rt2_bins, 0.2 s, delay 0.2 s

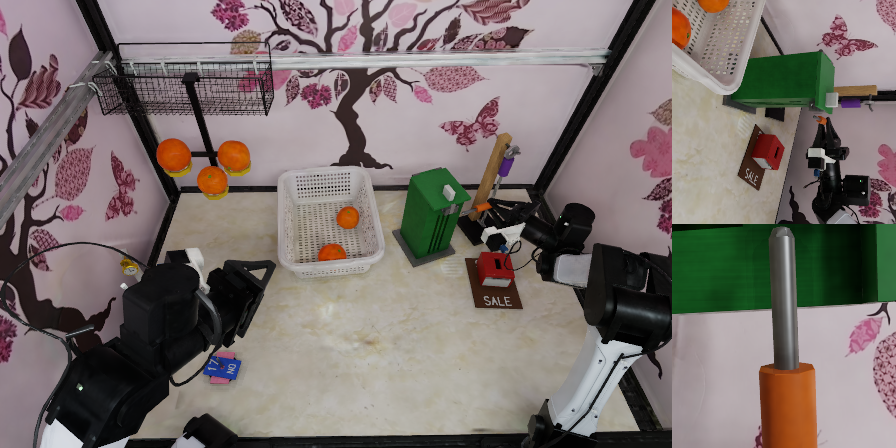R 499 -306 190, 76 64 -4, 5 0 100, 15. L 180 188 369, 77 -48 -42, 23 -39 89, 61. Camera -139 77 873, 65 -1 -76, -2 -100 -1

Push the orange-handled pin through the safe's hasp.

0 128 129 128 128 128 128 255 128 128 128 128 128 128 91
